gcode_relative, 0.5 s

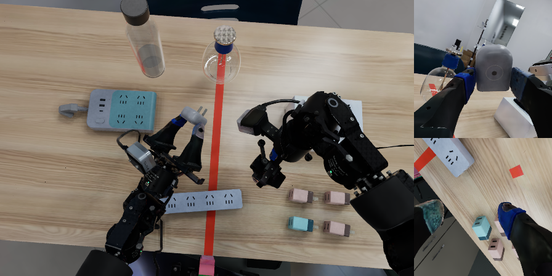R 266 -102 128, -27 21 -94, 76 -55 -34, 54. L 337 48 191, 83 -43 34, -55 -72 42, 36. Camera 158 18 769, 25 0 -97, 7 -100 2

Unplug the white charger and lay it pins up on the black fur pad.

T1 G91 G1 X37.7 Y52.6 Z47.4 A18.0 B17.4 C-30.4 S63.1
T2 G91 G1 X0.0 Y0.0 Z0.0 A0.0 B0.0 C0.0 S23.0
